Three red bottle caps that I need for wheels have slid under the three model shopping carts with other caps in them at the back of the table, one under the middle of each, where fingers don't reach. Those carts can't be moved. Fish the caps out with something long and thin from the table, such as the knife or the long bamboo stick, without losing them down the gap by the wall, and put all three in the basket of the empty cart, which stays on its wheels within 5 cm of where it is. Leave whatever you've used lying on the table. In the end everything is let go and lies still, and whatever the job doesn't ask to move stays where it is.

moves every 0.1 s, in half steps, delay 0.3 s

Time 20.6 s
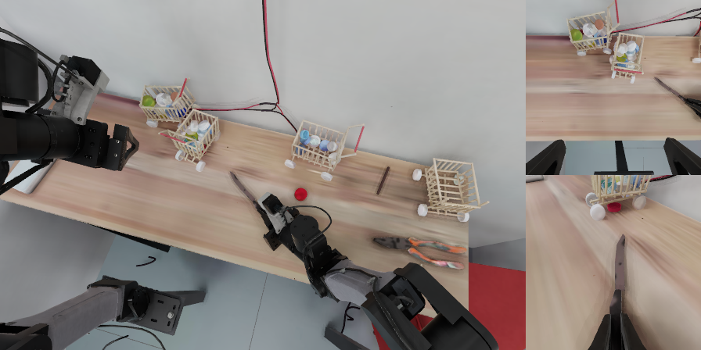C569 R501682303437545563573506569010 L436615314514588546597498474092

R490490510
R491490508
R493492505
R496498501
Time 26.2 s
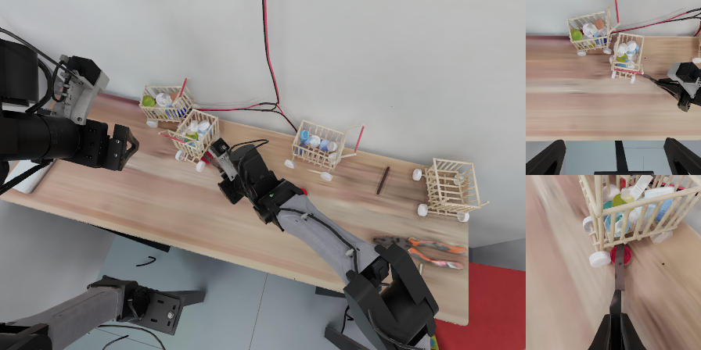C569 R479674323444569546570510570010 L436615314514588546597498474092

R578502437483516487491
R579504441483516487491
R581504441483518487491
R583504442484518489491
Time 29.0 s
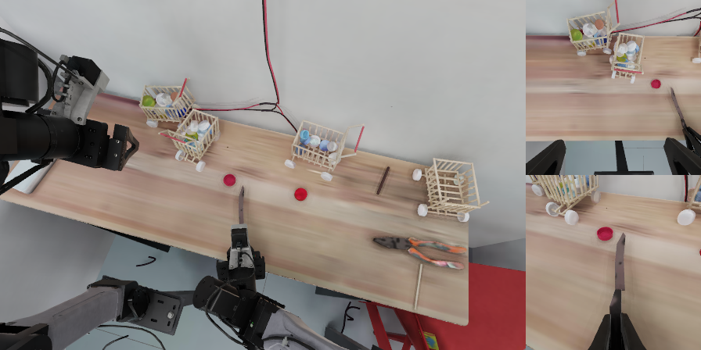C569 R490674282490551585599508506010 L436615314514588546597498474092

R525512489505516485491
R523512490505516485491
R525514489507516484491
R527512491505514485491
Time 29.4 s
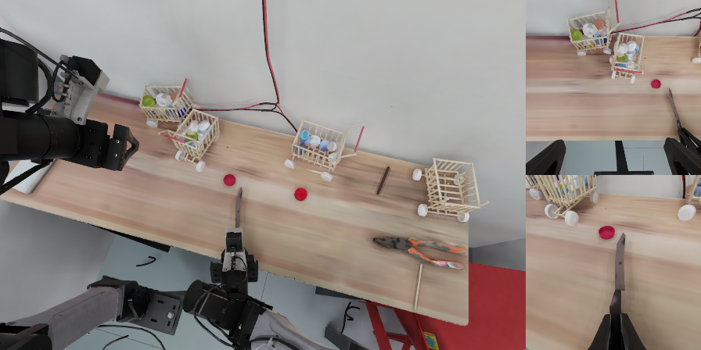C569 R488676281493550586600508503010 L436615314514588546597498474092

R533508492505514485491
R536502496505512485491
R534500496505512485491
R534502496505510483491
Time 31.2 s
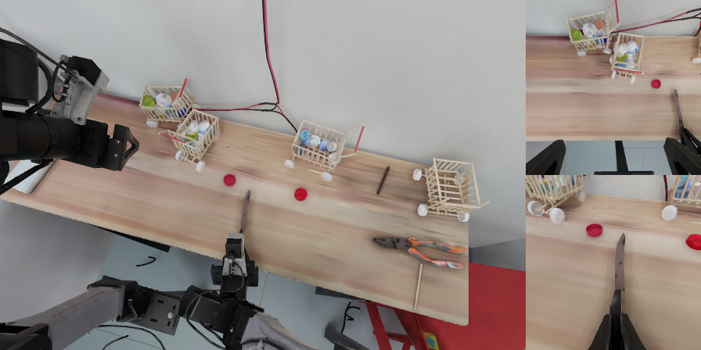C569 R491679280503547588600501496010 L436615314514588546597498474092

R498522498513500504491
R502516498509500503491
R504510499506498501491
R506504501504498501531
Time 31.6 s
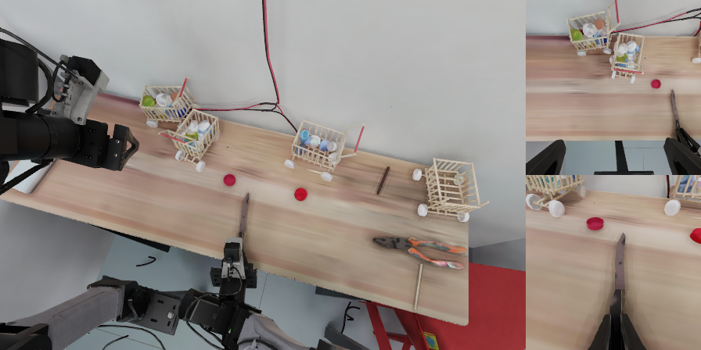C569 R490683279504544590600501496010 L436615314514588546597498474092

R508504501504498499531
R508506499502498498522
R508506499
R508506499
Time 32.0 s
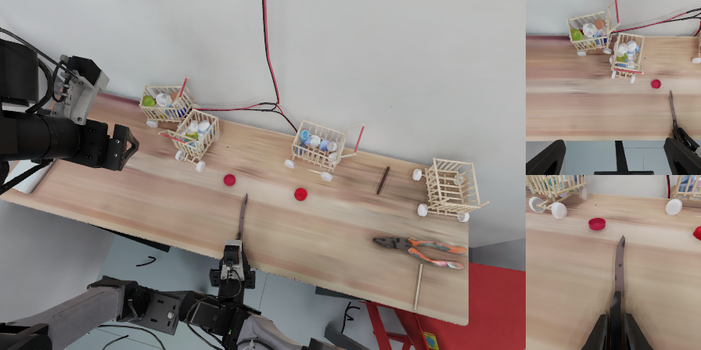C569 R489683279503542591600503496039 L436615314514588546597498474092

R504504499
hold
hold
hold
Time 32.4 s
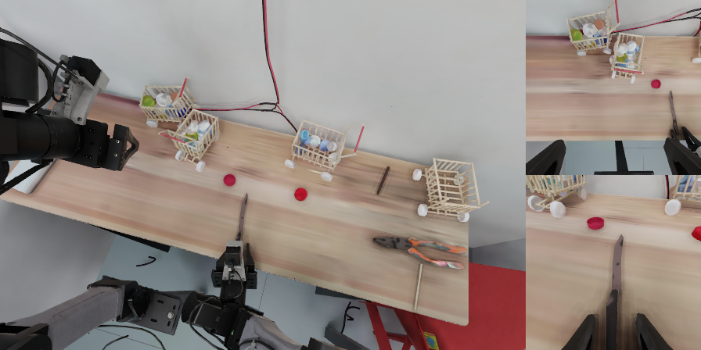C569 R490684279503541591600501496040 L436615314514588546597498474092

hold
R500470500
R502440500
R502428500
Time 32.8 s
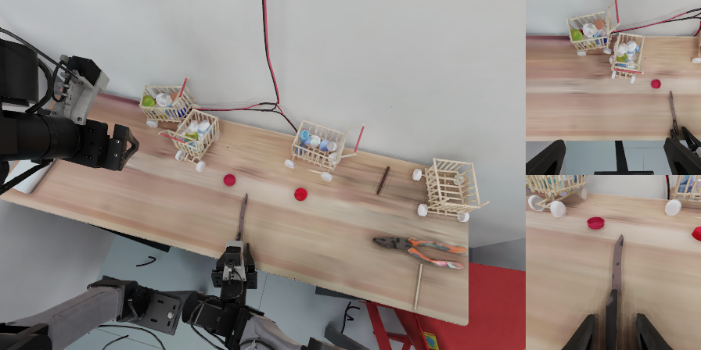C569 R490684279503541591600501497040 L436615314514588546597498474092

R507418507496498501500 L518520487506498499492
R515424514492496501500 L536540475510496498492
R521436516487492498500 L549552465516492499500
R523456516487492496500 L537526481522490498500
R534474520481488495500 L533522492528484497492
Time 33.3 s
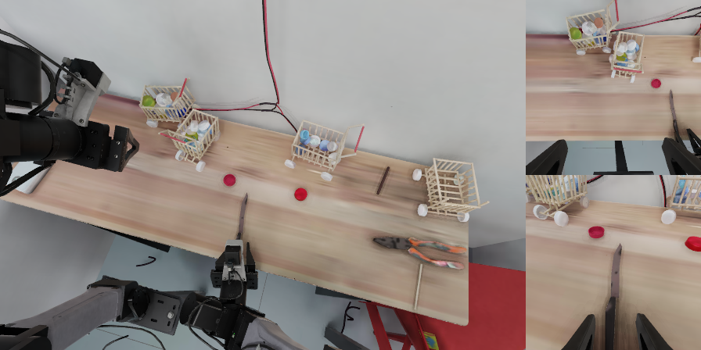C569 R490676279502541591600502497040 L438620311514589544596498473084

R539486523477482494500 L534528496528482497492
R548486528473480495500 L546544486528482497500
R531480525478482500500 L531524494526482495500
R522478522478478502507 L528522499527478493492
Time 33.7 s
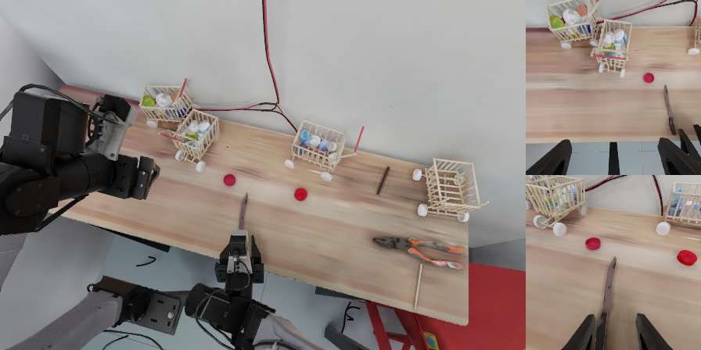C569 R496672282501547588600498500040 L446628304514586549596500472077

R524482522476476500507 L533524500529476493492
R535484526472474501500 L543540488529478493500
R526482522476478502500 L530524495525478493500
R526484518476476502500 L526522499527474491493
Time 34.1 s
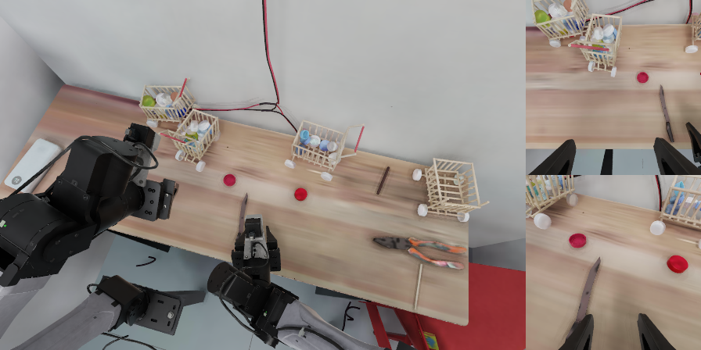C569 R503672288497556583600496506047 L453636300513582556596502474069

R525488514474474501500 L530524497530472488493
R536488518471474499500 L540538485531476490500
R531484515476478500500 L529524493526476489500
R526482511476476502505 L528520499528474487492
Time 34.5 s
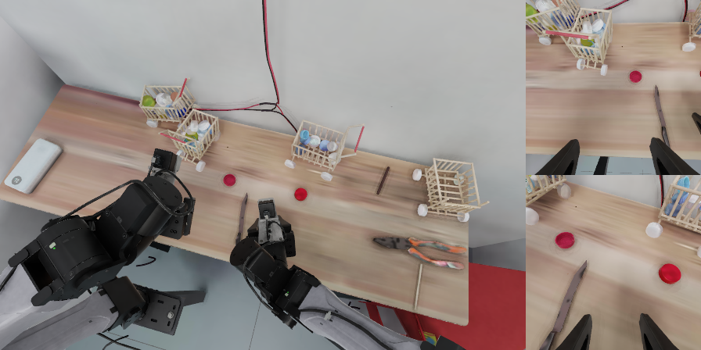C569 R509671293493563577599496512047 L460642296512578561597504476065

R523478514474474503505 L534528496528474489492
R529472523474472505500 L542544484529476491495
R516464523481476507500 L531532490525478491500
R510456523483476509500 L529530493526476489492
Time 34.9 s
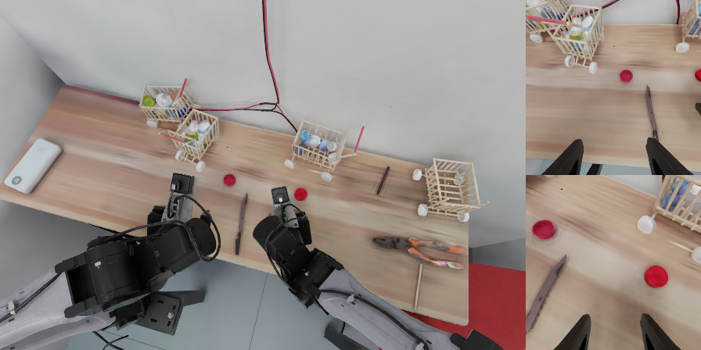C569 R518674298491574567598494520051 L467650290512571569598504480055

R510456523481474509500 L533528490530478486493
R520454531479474508500 L543540480530480488500
R515458526483478509500 L528532489526482489500
R507476517483478507505 L527530491528482487492
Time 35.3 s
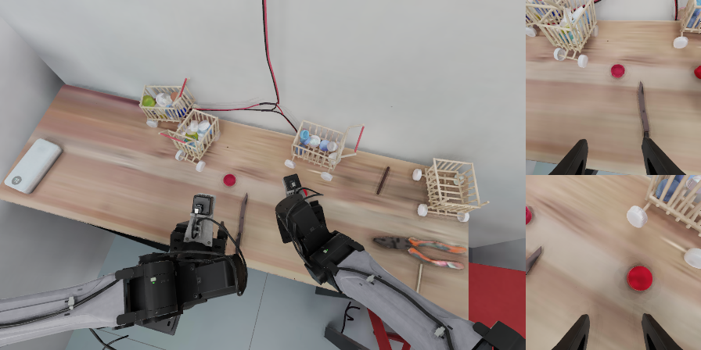C569 R524675301488580559596495526051 L474657286508567574599506484049

R502498510479476506505 L528532489528484487492
R505506515479478506500 L535544481529486491500
R502526520483484507500 L530550486526488489500
R492534514487486506500 L528542495524490486500
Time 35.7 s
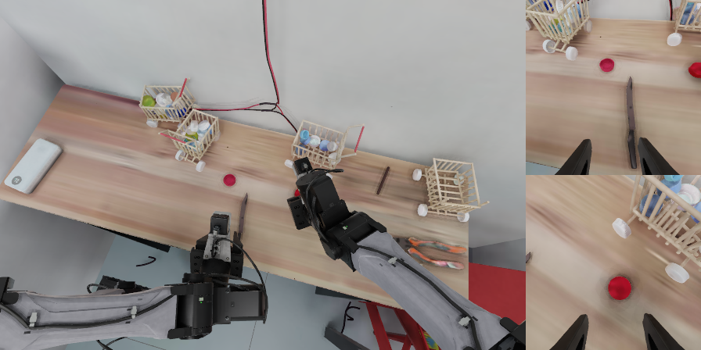C569 R530671307484584551594497534055 L481667282504560580599505491040

R481534509489488508500 L524530500520492484500
R476524514496490511500 L517524503516496487500
R477512520500494512500 L511520506514498489500
R476504525504496513500 L505518507513500494500
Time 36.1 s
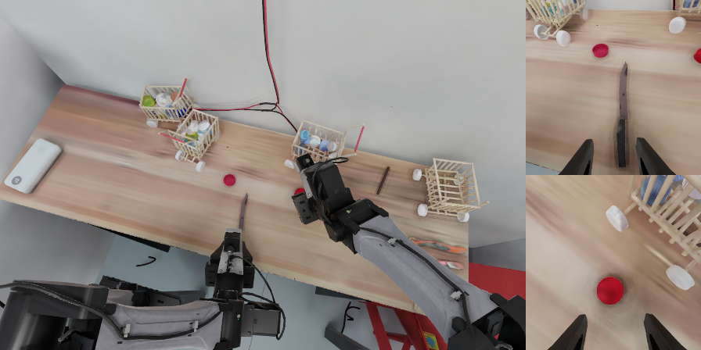C569 R532679309485589543592497538056 L485678279501555583600506495040

R478502524504496513500 L497518507514500498500
R480500522504496513500 L491514508514500501500
R481502518502496514500 L489510508515502503500
R482504515502496514500 L489508508513502504500
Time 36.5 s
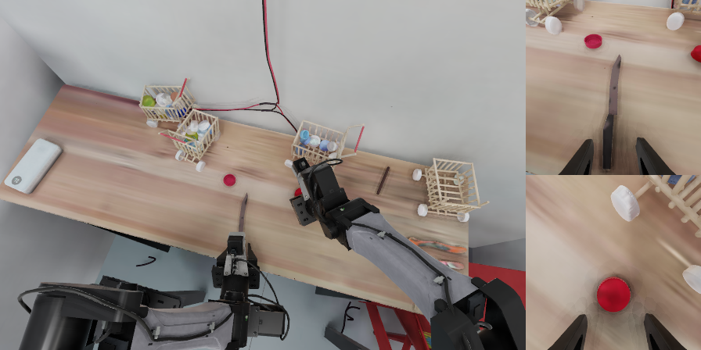C569 R532683309485590542592497539056 L487682278503555584600500497040

R482506511500496512500 L487510508513502506500
R483510509500496512500 L487510508513502506500
R485508505500496512500 L487506508514502508500
R487504504500496512500 L485498509513502506500
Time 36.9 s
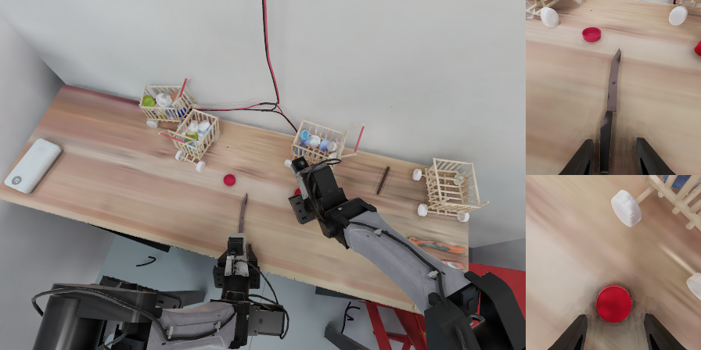C569 R531685311484589543592498540056 L488685278503554584600498497040

R486500502498496511500 L487494506513502506500
R486500502498498511500 L485492507514502508500
R487498504498498511500 L485492509514502508500
R487498504498498511500 L485492509514502508500
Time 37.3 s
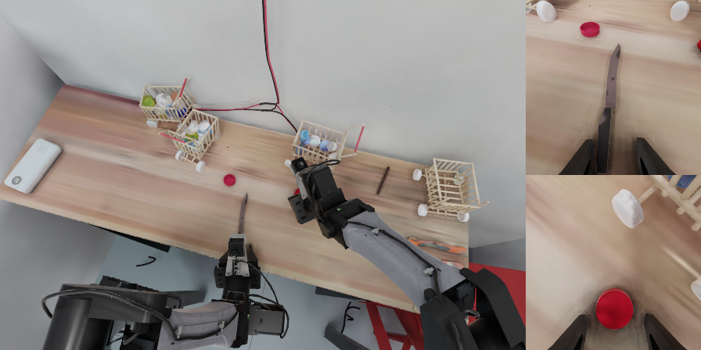C569 R531686311483588544592498540056 L488687278503554584600498497040

R489498504498498511500 L485492507512502508500
R491496506499498508500 L489494504509500506500
R493494505 L492496503505500505500
R495494505 L491498504
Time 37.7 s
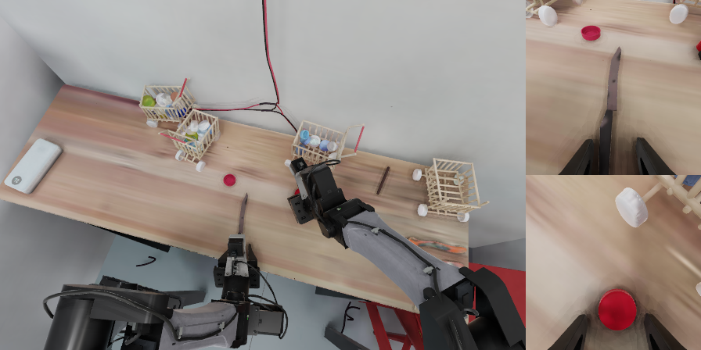C569 R530686311481589542591501541056 L487687279503551586600499496040

R497494505 L492498501
R499496504 L492498501
R499496504 L494500501
R501496504
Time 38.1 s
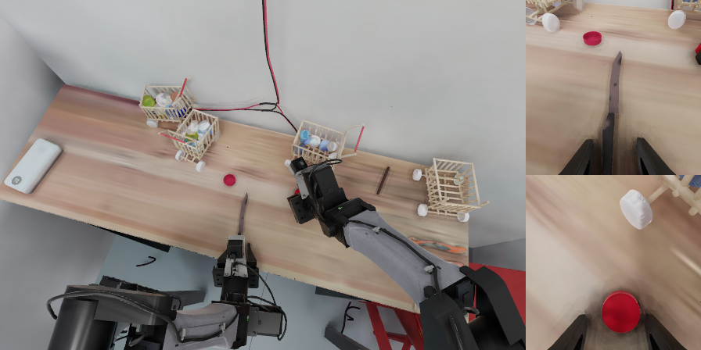C569 R529686311478588542591503541056 L487686279503549587600500496040

R501496504
R501496504
R499496504
R501496504
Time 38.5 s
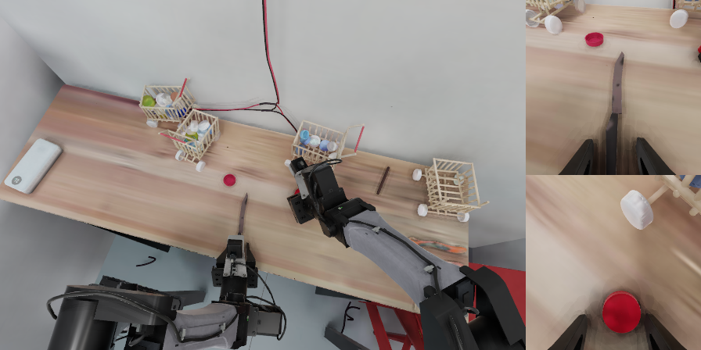C569 R529686311478588542591503541056 L486686279502549587600502496040

R500498502
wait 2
R503502504 L500502500
R505504505 L500506500
R505506507 L500510500
R505508507 L502512500
R501506506 L504510499
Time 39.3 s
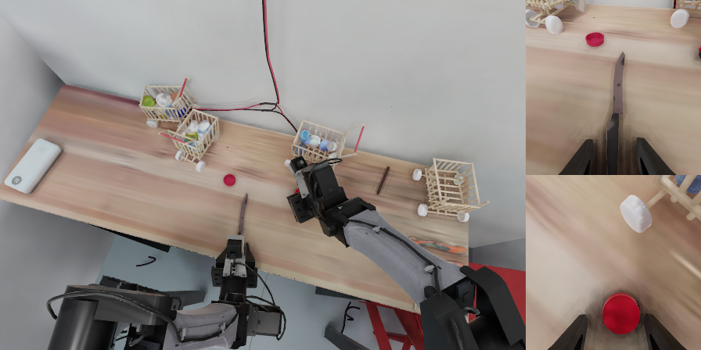C569 R529686312478588542591503541056 L485686279502549587600502496040

R499502504 L506510499
R498502502502500500460 L508510499499502496460
R500502500502498498460 L508510499499502496460
R500502500500498498464 L510508498499502494483
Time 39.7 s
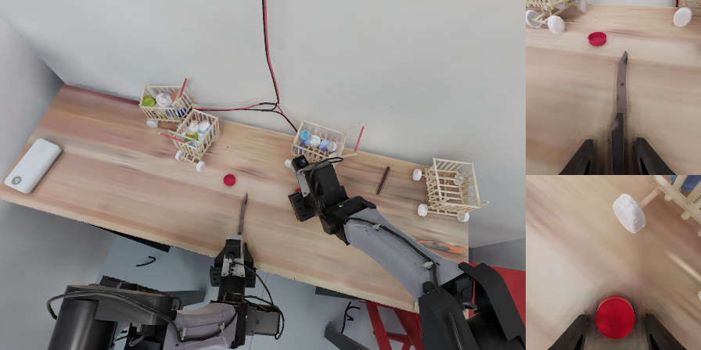C569 R530687313478588543591503540056 L485686280502549587600503496040

R500502498500498498468 L510508498497500496490
R500502498500498498468 L510508498497500496490
R500502498500500498468 L508508497497500496490
L508508497
